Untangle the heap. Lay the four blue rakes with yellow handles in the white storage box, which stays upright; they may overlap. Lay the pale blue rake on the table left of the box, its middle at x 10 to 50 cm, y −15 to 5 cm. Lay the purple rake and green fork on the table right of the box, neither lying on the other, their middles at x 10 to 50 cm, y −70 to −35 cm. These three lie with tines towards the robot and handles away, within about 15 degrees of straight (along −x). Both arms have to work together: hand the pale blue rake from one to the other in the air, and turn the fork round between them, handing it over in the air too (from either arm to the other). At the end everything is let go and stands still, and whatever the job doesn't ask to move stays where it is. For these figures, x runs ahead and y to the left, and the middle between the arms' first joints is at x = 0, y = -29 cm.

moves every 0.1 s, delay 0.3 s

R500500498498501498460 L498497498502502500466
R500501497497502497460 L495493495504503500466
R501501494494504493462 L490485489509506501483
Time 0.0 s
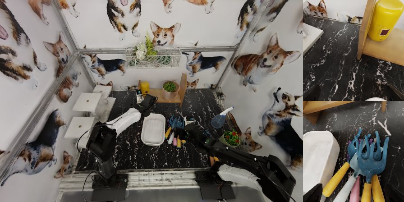C550 R552696351472563572595531510081 L482677390472560575595503532082

R500497493493506491483 L486470485514509500500
R501494491491509488490 L483456484521512499500
R505497489488512486500 L482449486525514499500
R510502486486513483500 L482451487526515499500
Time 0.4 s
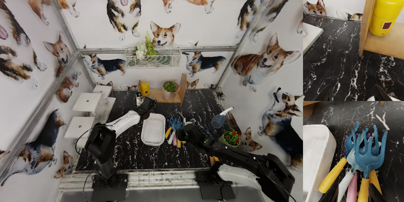C550 R551698348476569568596526507035 L480680386475558577596506527056

R513505484486514482500 L484453487526516500500
R515508485488512483500 L485454486526517500500
R515509486490511485500 L486454485527518501500
R514508490494509489500 L488455484527519501500
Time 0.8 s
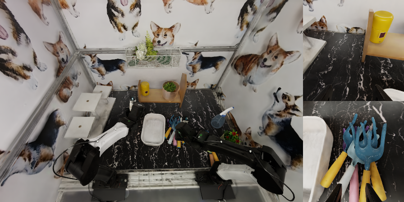C550 R549698345491579560599514497034 L472671379485542590599502515056

R511505494497507492500 L489456482528519501500
R507500498500505495500 L490458481528520501500
R505496501501503496500 L491460479528521502500
R503494502502502497500 L493463478527520502500
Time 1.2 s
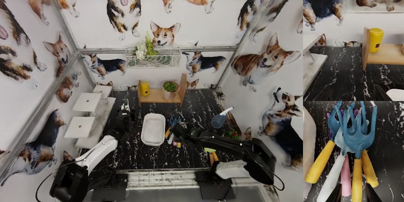C550 R552702341504586551599502489034 L464664373498522597600501502056

R502494503502502497500 L497466479525520502500
R502494503502502498500 L502469481522519502500
R502493503503501498500 L504472483519517502500
R502493503503501498500 L506474483517515502500
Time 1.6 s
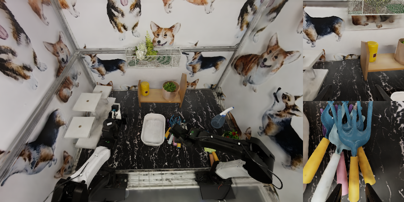C550 R553703341506586550599501488034 L456658367511502599599503489056

R502493503503501498500 L505477484515513502500
R502493503503501498500 L504479485514511502500
R502493503503501498500 L504482487512509501500
R502493503503501498500 L503484487511509501500
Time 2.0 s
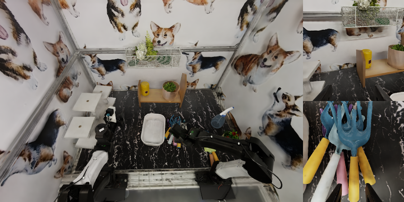C550 R553703341506586550599500488034 L454655364522491597598506479056

R501494502502501498500 L502485488511508500500
R501495502 L501487489509507500500
R501497501 L503489492507506500500
L504489493506505500500
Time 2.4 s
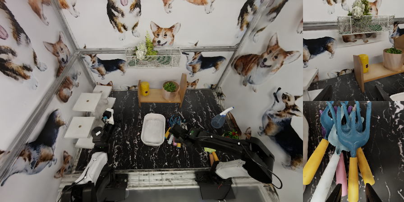C550 R553702341507585552599499487034 L453653361527483595596510474056

L504491495504503500500
L503494495503502499500
L502495496503502499500
L502495496503502499500
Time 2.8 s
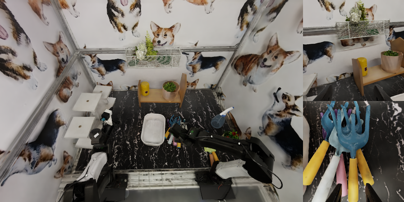C550 R553701341508585552599499487034 L454651360531479593595511471056

L502494496502502499500
L502494496
L501495497
L501495497
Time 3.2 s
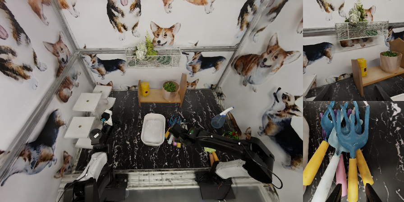C550 R553701341508585552599499487034 L454651360531479593595511471056

L501495497
L501495497
L501495497
L501495497
L501495497
L500496497
L500497498
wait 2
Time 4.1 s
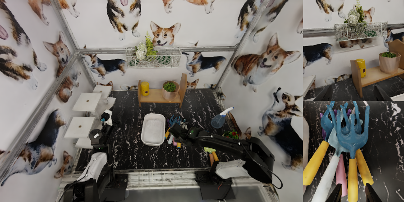C550 R553701341508585552599499487034 L454650359532478592595511470056

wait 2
R500504500496500501494
R500507500493500501494
R497515500485498503500
R495522498477497505500
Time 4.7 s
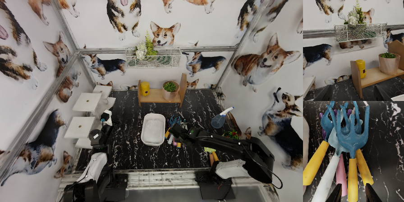C550 R553701342508585552599499487032 L454650359532477592595511470056

R495529497477496505500
R495532495480495505500
R495532492485494505500
R495531493490494505500
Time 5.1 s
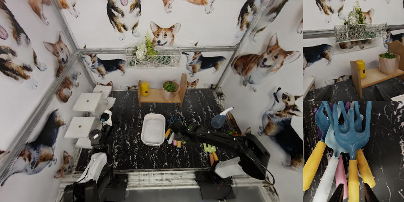C550 R553706344508592539599499484029 L454650359532477592595511470056

R496528494494495504500
R498528493495496503500
R499525494496497503500
R499523495497497503500
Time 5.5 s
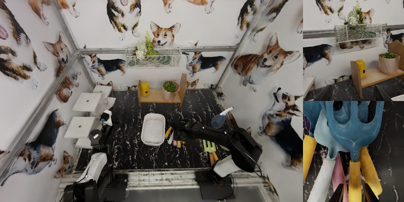C550 R553714343505595530599499487029 L454650359532477592595511470056

R500523494497497502500
R499526493496497502500
R499524492496497502507
R499520492496497502507
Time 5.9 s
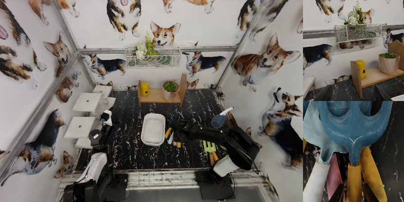C550 R553718343505595530599499487029 L454650359532477592595511470056

R498514493497497502505
R498512494497498502500
R499512493497498502494
R499512494497498502494
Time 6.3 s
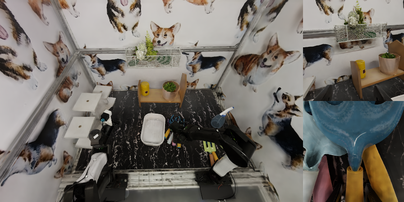C550 R553722343505596529599498487034 L454650359532477592595511470056

R500512493496498502500
R502512492496498501500
R501512491496498501500
R501512491496498501500
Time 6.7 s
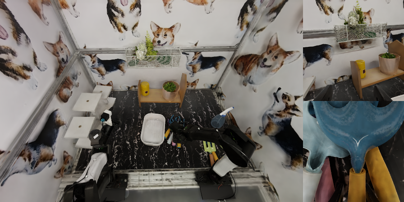C550 R553722343504595529599499487029 L454650359532477592595511470056

R501512491496498501471
R502512492496498501471
R503512490495498500479
R503512490495498500479
R503512490495498500479
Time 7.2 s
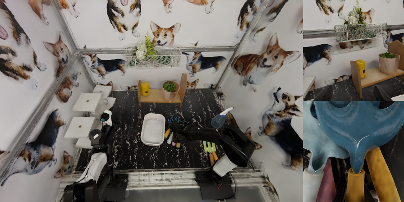C550 R552722343504595530599500487022 L454650359532477592595511470056

R503512490495498500490
R503512490495498500490
R503508491496498500490
R503503491496499500490
R503494492496499499490
R503486492497500499490
R502472494
R501462495
R499452496
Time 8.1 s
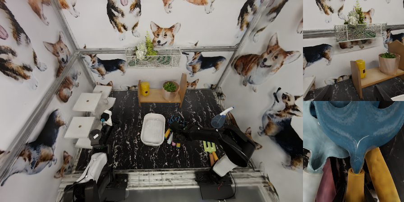C550 R553721343505596528599498487022 L454650359532477592595511470056

R499449494
R492454493
R484460491497500498490
R474475491497500498490
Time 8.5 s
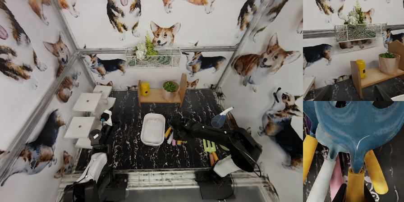C550 R552707344503595530599501487022 L454650359532477592595511470056

R468488493498501497490
R470499494498502496490
R468501497499503497490
R465499500500504498490
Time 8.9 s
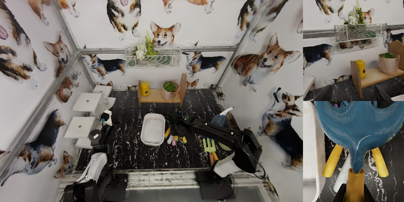C550 R540695344502595530599501489022 L454650359532477592595511470056

R461498502501504498490
R474500500501503498490
R475501499501503498490
R474501499501504498490
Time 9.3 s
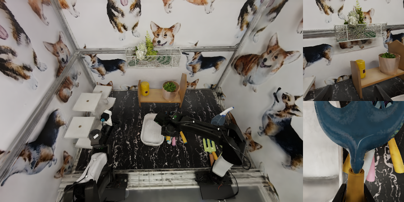C550 R528695344504595531599500488022 L454650359532477592595511470056

R464499502502503498490
R472501501501502498490
R477505499501502497490
R481506499500503497490
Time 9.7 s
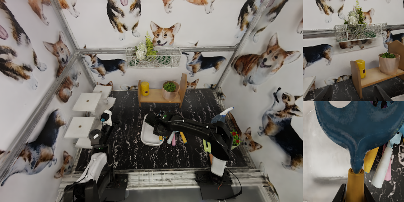C550 R516694345504594533599501486022 L454650359532477592595511470056

R478507500501503497490
R482507499501502497490
R489510498500501497490
R494511499500501497490
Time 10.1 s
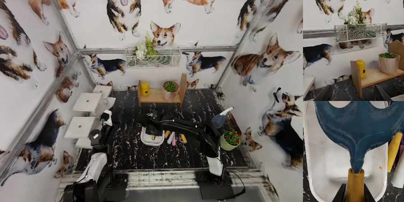C550 R507695346504594534599502484022 L454650359532477592595511470056

R495512500500501497490
R495511499
R495510498
R498510498
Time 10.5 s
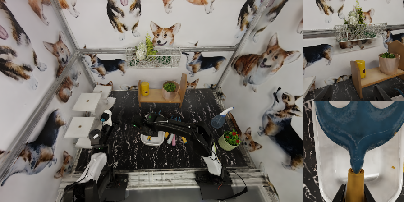C550 R503698346505594534599501483022 L454650359532477592595511470056

R499510499
R501512500
R501513499
R502512499
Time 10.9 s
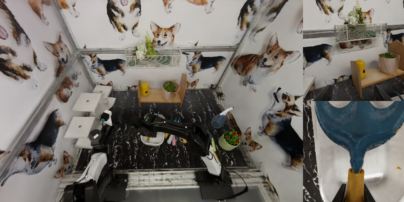C550 R501700346506594534599500483022 L454650359532477592595511470056

R503513498
R504512498500500497490
R505512498500500497490
R505512497499500496490
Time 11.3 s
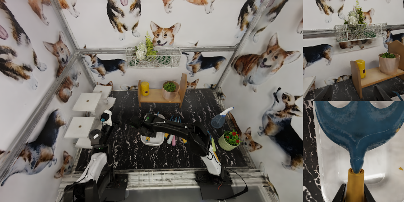C550 R501700346505594535599501483022 L454650359532477592595511470056

R504511497499500497490
R504510497499500497490
R504509498500500497490
R504509497499499497490
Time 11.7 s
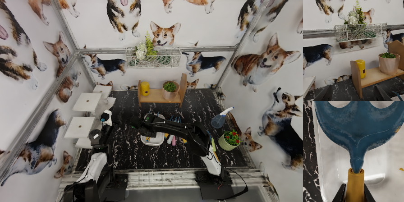C550 R501701346505594535598501483022 L454650359532477592595511470056

R504509497499499497490
R504509497499499497490
R504509497499499497490
R504509497499499497490
R504509497499499497490
R502507498
R501504499
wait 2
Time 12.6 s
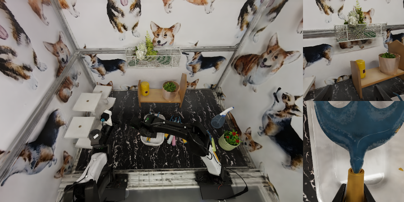C550 R502702346507594534598499483022 L454650359532477592595511470056

hold
R499504503501499500490
R497507506501498501490
R497516509
R498524511501497500490
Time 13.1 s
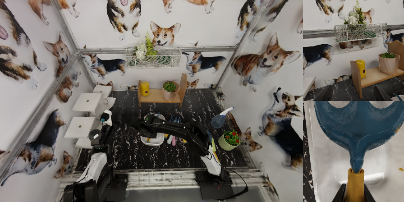C550 R502703346507594534598499483022 L454650359532477592595511470056

R500534510
R501539508
R501536507500499500490
R501532507
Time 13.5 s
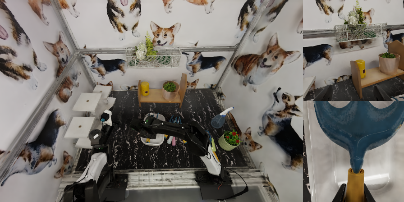C550 R501709346507594534599498486022 L454650359532477592595511470056

R499522507
R500515506500500501490
R501512502499500500514
R502511501498500500511
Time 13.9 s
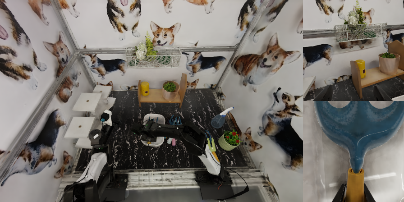C550 R502719347507593535599497486022 L454650359532477592595511470056

R502511501498500500509
R503508501
R503509500
R503509500
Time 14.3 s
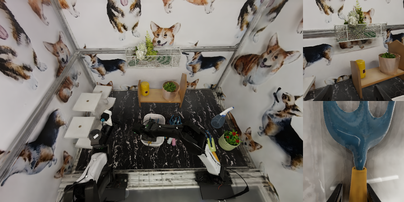C550 R502720348507593536599498486032 L454650359532477592595511470056

R503508500
R503508500
R502501499
R501493498
R501477498498501500500
R500461499
R503445500
R508435500499500502500
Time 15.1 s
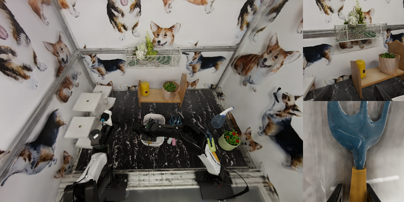C550 R502720348507593536599498486032 L454650359532477592595511470056

R524437499500497502518
R535441500500495502518
R545458500500492501511
R550476502500491500500
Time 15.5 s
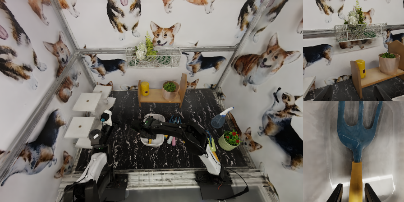C550 R502707348507593536599498486039 L454650359532477592595511470056

R547489502500490500500
R541493503501489502500
R535491504502488505500
R535490505502488506500
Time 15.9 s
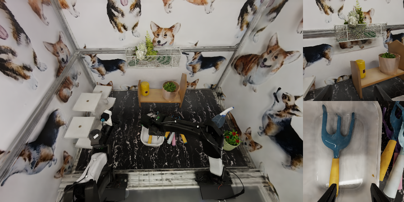C550 R519698347508593537600494493050 L454650359532477592595511470056

R521489505502490507500
R521491506502490507500
R523494505502489507500
R533497503501488506500
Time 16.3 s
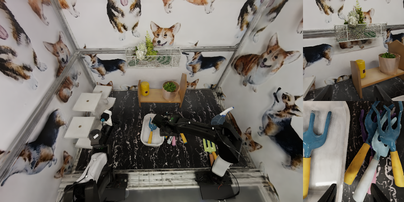C550 R534698348506592538600494501050 L454650359532477592595511470056

R523493504502490506500
R520493505502489506500
R522497504503487506500
R527500502502487506500
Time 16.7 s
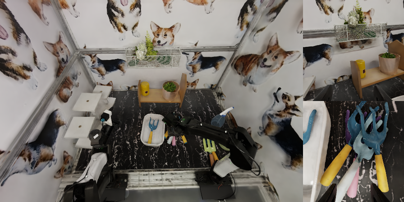C550 R546699349502592540600494508050 L454650359532477592595511470056

R526503503502489506500
R515503505503489507500
R509506505503489506500
R502503504503491506500
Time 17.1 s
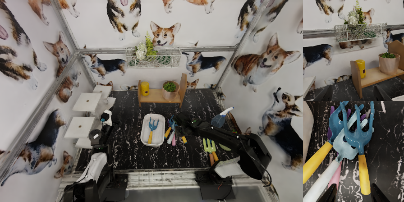C550 R557701349499592540599495514050 L454650359532477592595511470056

R497501505503492507500
R494500506504494507500
R495502505503495507500
R495502505503496507500
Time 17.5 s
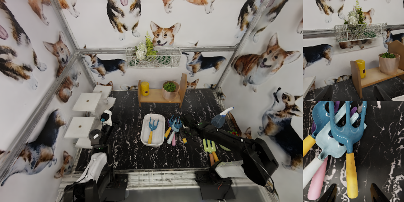C550 R562705349497592539598495521050 L454650359532477592595511470056

R494500505503497507500
R493499506503498507500
R493500505503498506500
R493502505502498506500
